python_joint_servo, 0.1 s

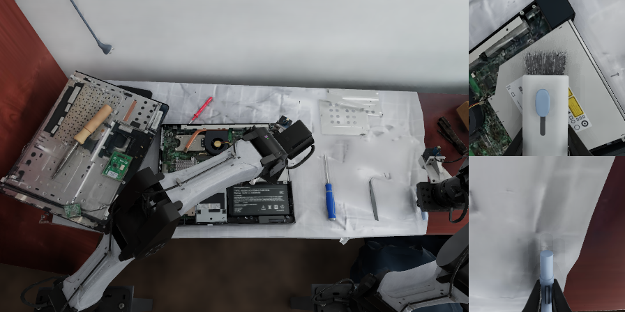R joints -40 97 57 -46 -2 -40, 230 -499 25, 7 -2 -100, 0 -100 2, 12. L joints -56 136 117 -58 -16 -23, 330 -90 44, 36 -2 -93, -48 -86 -17, 39. Camera 4 5 852, 39 -4 -92, -1 -100 4
right.servo_j([-0.702, 1.696, 1.003, -0.810, -0.028, -0.706])
right.gripper.move(0.012)
left.servo_j([-0.977, 2.382, 2.051, -1.013, -0.285, -0.408])
left.gripper.move(0.039)

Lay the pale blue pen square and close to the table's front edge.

right.servo_j([-0.702, 1.695, 0.993, -0.811, -0.054, -0.713])
right.gripper.move(0.008)
left.servo_j([-0.976, 2.354, 2.007, -0.940, -0.355, -0.455])
left.gripper.move(0.035)
